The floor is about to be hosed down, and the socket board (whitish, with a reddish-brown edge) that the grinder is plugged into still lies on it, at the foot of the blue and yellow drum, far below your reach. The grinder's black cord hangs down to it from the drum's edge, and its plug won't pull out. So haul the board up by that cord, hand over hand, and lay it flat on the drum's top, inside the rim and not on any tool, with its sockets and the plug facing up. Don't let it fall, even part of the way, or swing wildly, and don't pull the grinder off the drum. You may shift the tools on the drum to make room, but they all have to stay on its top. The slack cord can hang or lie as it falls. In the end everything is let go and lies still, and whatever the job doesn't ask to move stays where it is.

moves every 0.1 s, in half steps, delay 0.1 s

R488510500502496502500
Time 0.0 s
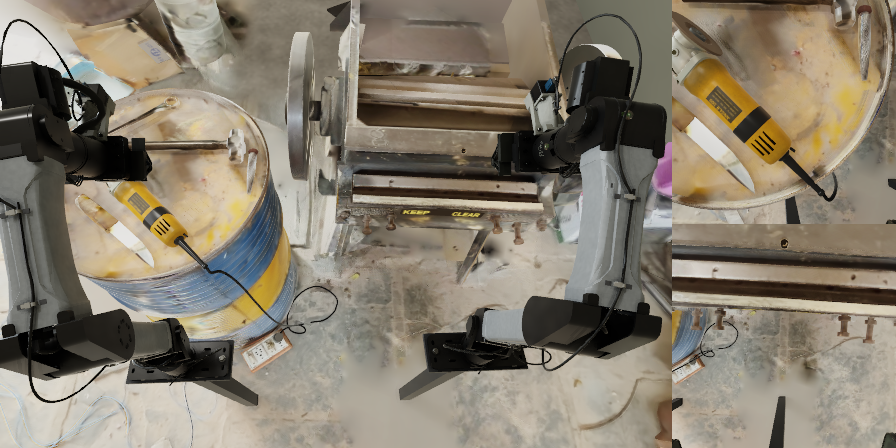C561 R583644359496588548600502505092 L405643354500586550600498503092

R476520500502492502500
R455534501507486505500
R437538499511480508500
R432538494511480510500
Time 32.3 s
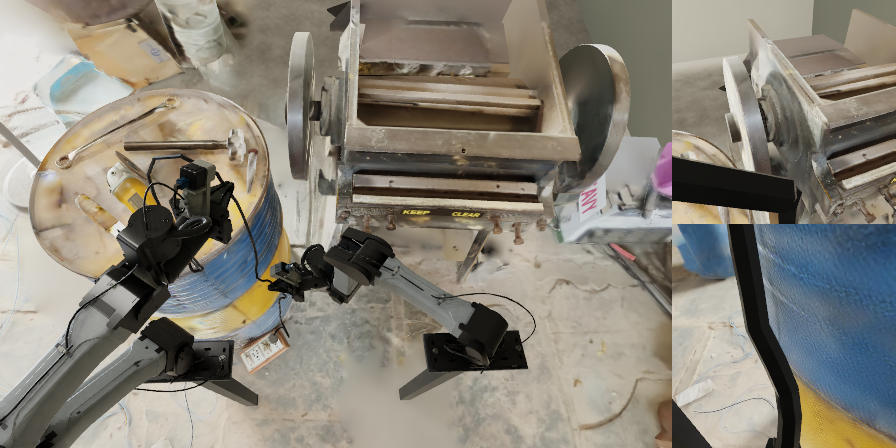C561 R454778347405531491493506600005 L451649351541516590591501459006

R559408551513506492496 L478492497498484502495
R547414551515506496496 L478490497498486502495
R545412549517504496496 L476488498498484502495
R550408544517502494496 L474486498498482502495
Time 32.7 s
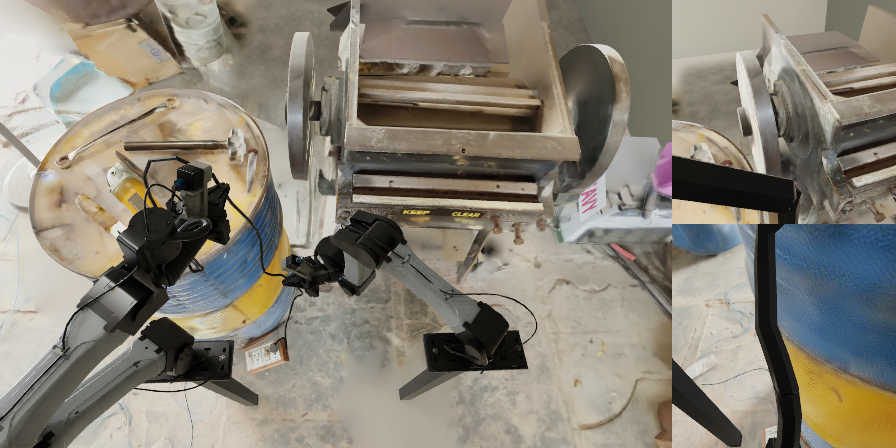C561 R465772349410542494498509600005 L449650350535518592593501464006

R544408547518502499496 L476486496496484501495
R544412555520502499496 L472486496496480501495
R551420552521502497496 L468486495496478501495
R548426545519502497496 L464488497494474501495
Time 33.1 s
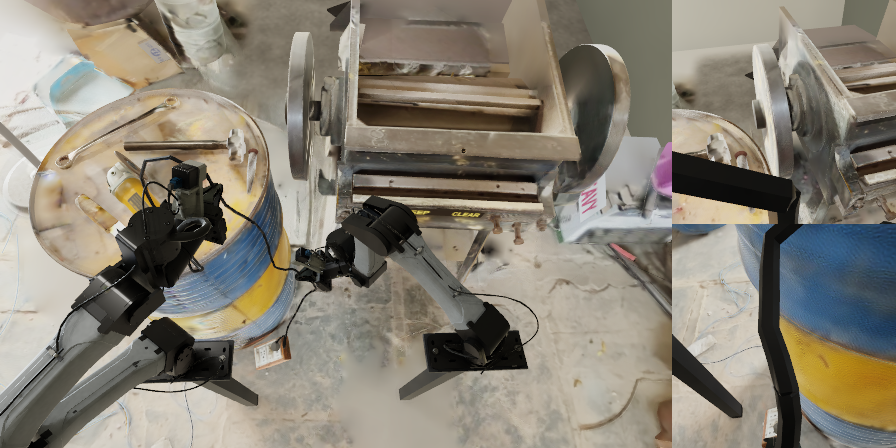C561 R475767351414551496501510599005 L446649349528521594596501471006

R538428544520500501496 L460488496494474501495
R516428539519498505496 L462488498496474501495
R504430531517496509496 L466490499496476501495
R496430526515496510496 L472490498496478501495
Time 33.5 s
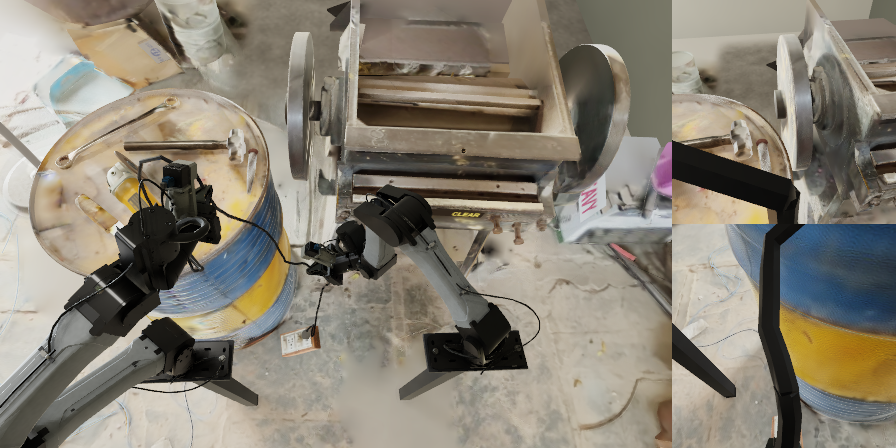C561 R482763354417556499504507600005 L440649348517525595598500483006

R495430523513496510496 L476492498496482501495
R495430523512498512496 L480492501496486501495
R492428525512498512496 L484494502498488502495
R495430523512498512496 L490492501498492502495
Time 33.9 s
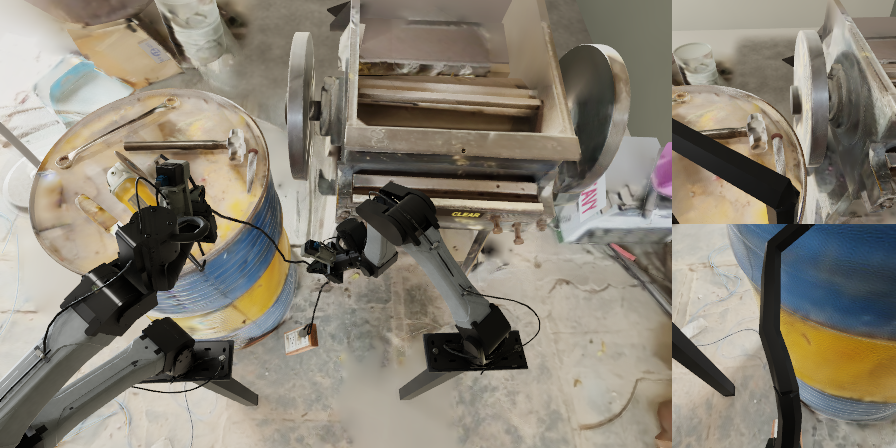C561 R482761354417556499503507600005 L438649348511526596599500488006

R492426525512498512496 L492494501497494504495
R492426525512496512496 L494492501499494504495
R492426525512496512496 L494490501
R492424525514496512496 L494492501
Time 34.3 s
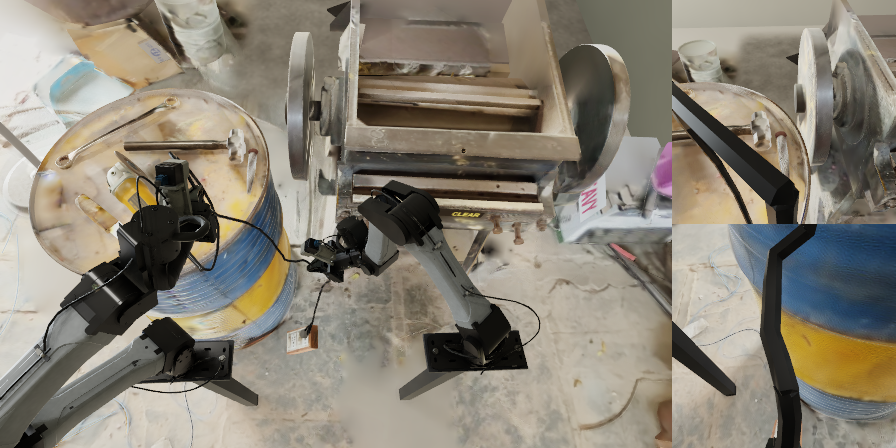C561 R482758354418557499503507600005 L437649348510527596599500490006

R492424525514496512496 L494492499
R492424525514498514496 L498496500
R492424525512498514496
R493426523512498512496
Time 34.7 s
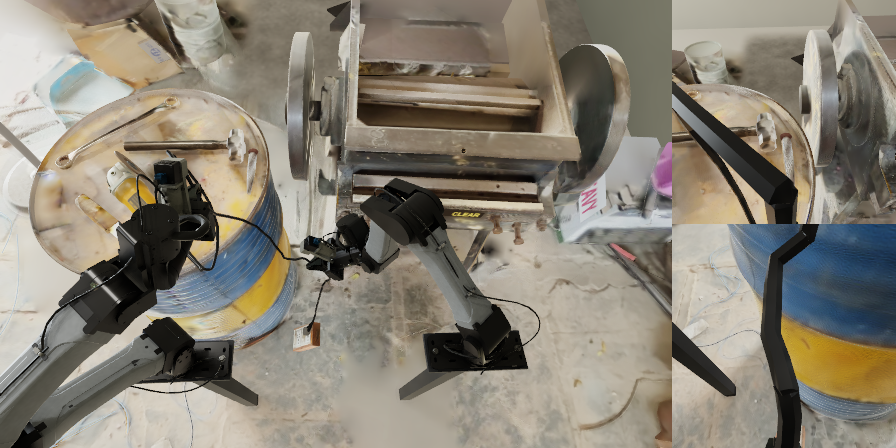C561 R482755354418557499503507600005 L437648348507527596600501492006

R490422525512496514496
R490422525512496514496
R493422523512496514496
R493428523512496514496
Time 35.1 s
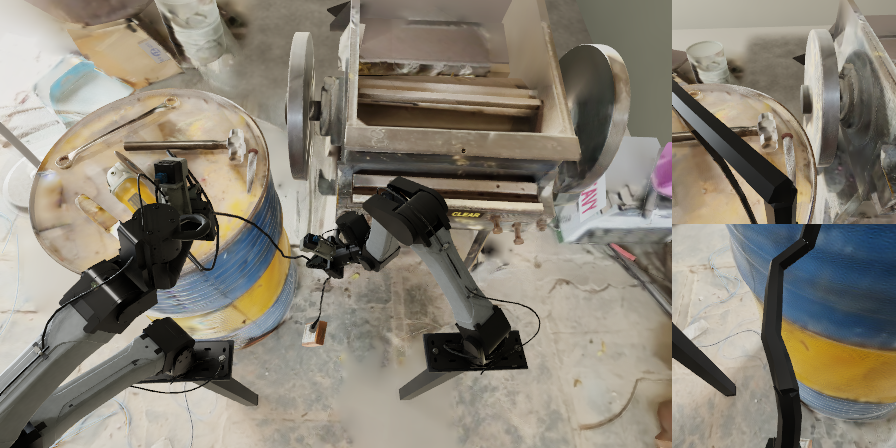C561 R482753354418557499504507600005 L437648348507527596600502492006

R491432523514496514496
R491436523514496514496
R491438521512496514496
R491438521512496514496
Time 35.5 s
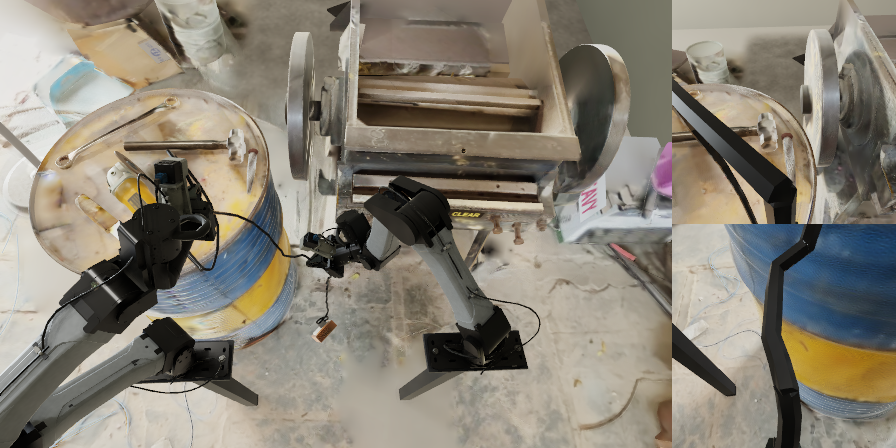C561 R482752355418557499504507600005 L437648348507527596600502492006

R491438521512496514496
R489444519512496514496
R490458511508494511496
R493474503505494509496
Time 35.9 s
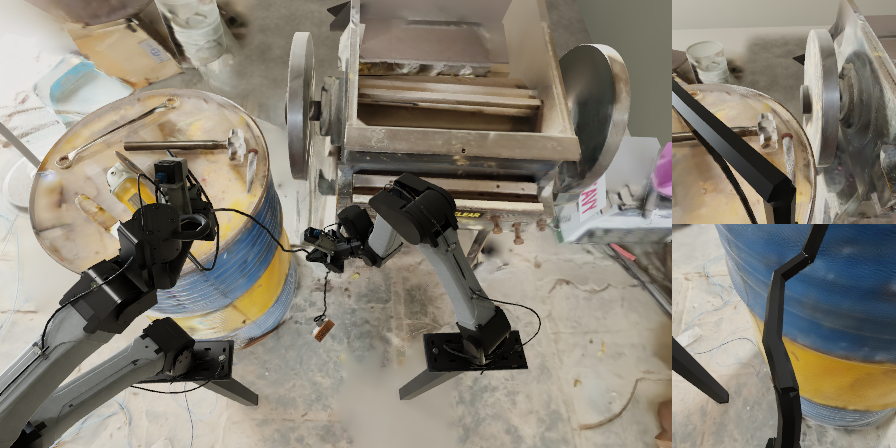C561 R482747357416554501504503600005 L437648348507527596600502492006

R496488499501496504496
R498494498
hold
hold
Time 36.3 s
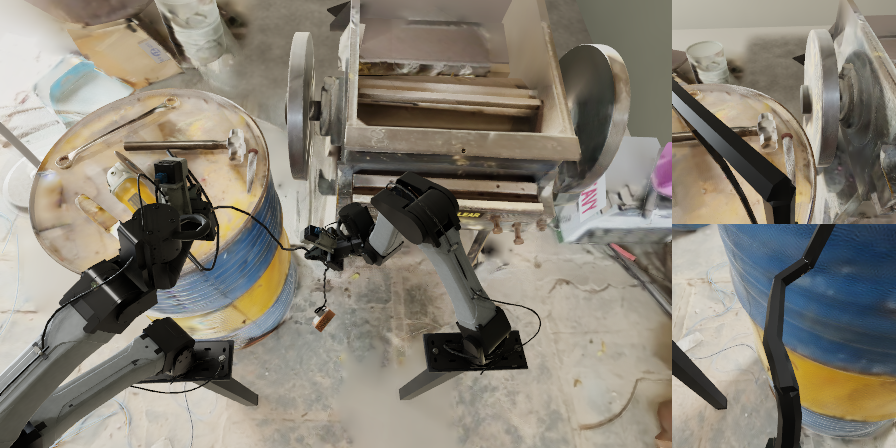C561 R481745357415552500502502600005 L437648348507527596600502492006

hold
R500484500 L500514500496500499495
R500468500502502502496 L500528500494498499495
R498442502 L500550500488496500495
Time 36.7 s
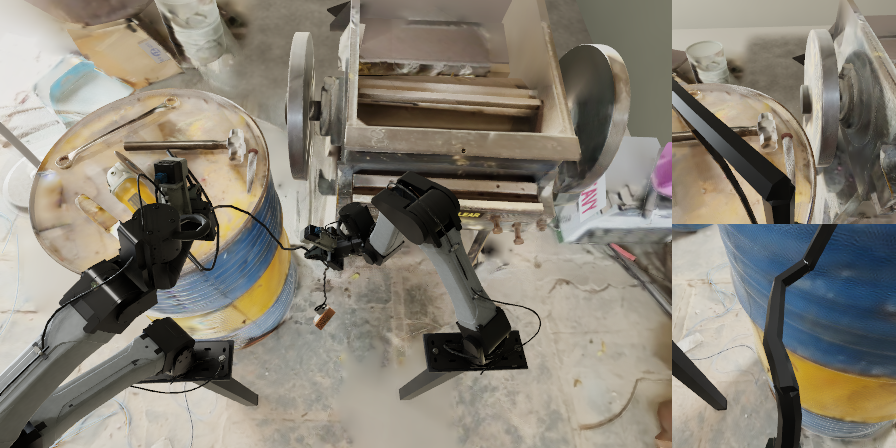C561 R481743357415552500502502600005 L437648348507527596600501492006

R498426502 L500572500484494502495
R498432502 L500578500481494503495
R497428504500504500496 L498576500483494504495
R500430500 L496568499485494504495
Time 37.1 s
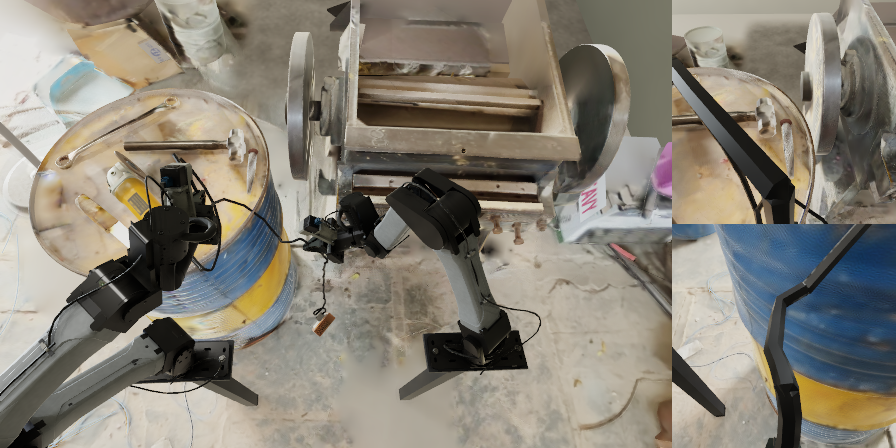C561 R481731358414551501502500600005 L437654348506532595600500494006

R500424500498506498496 L496570499485492504495
R497444506 L496558499487494504495
R497444506 L496550499490496502495
R500446502496506497496 L494544497492496503495
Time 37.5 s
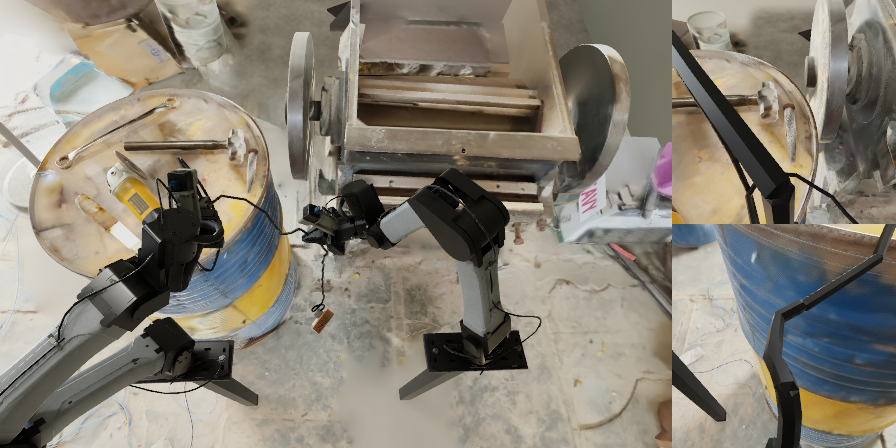C561 R481719357414550502502500600005 L437659348504536593600500496006

R497426506496508497496 L494546497489496504495
R493440509500506500496 L496542497491496505495
R488432514504506503496 L496538497491498505540
R487426516502508502496 L496536497493498505540
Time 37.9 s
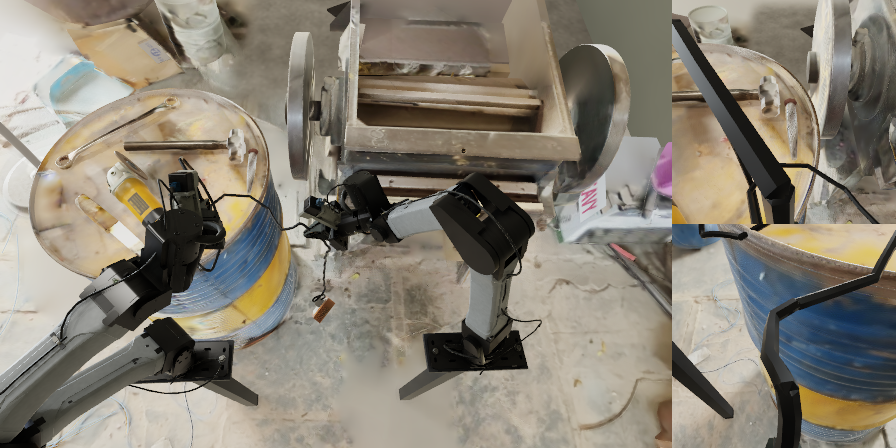C561 R483710356414552502503502600005 L437661348503537593600499497013

R485408520501508504496 L496534497493498505534
R480420525505508507496 L496534497493498505512
R480416525505508509496 L497532492491502505540
R485416520501508508496 L498522486493502503538
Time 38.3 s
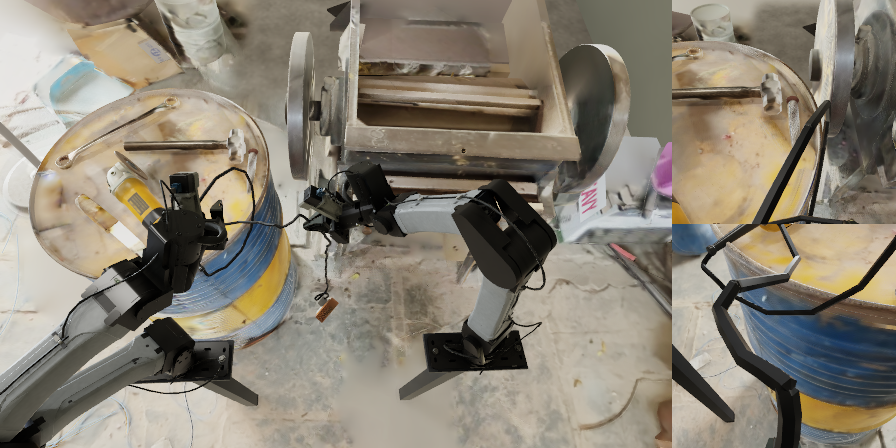C561 R483699356414551503504501600005 L437662348502539592600500498063

R485402518501508510496 L501506482496504499519
R483422518501506508496 L500498486
R483420518501506508496 L500490476500504498500
R485420516499506508496 L504482462498508498500
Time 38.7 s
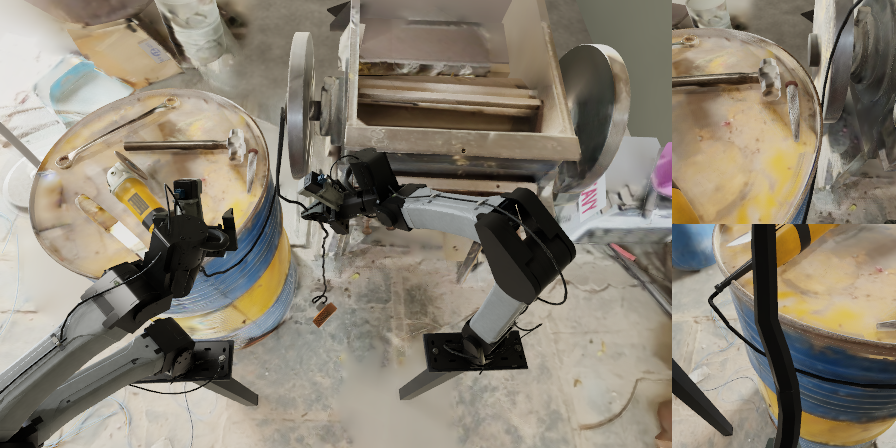C561 R482687356412547504505501600005 L437665345503543590600502495091

R486406514501506510496 L507470454501508496500
R485416518504506511496 L502460474507502491500
R485406520504508511496 L511470481510498489500
R487404518502510510496 L521486479509498491500
